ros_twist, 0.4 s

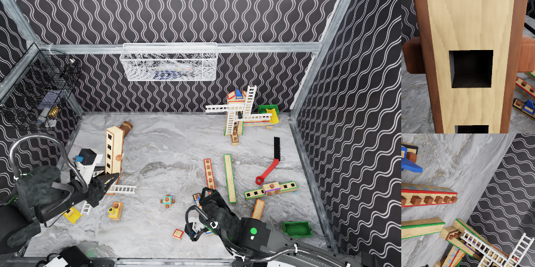R 197 -129 189, 80 28 -52, 35 48 80, 62. L 205 157 339, 73 -53 -43, -59 -81 1, 32. Camera -101 -108 914, 62 1 -79, 1 -100 -1

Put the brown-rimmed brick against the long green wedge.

right_twist: {linear: {x: -0.004, y: 0.002, z: 0.004}, angular: {x: 0.02, y: -0.01, z: 0.02}}
right_gripper: {position: 0.063}
left_twist: {linear: {x: 0.083, y: -0.094, z: -0.042}, angular: {x: 0.29, y: 0.26, z: -0.39}}
left_gripper: {position: 0.000}
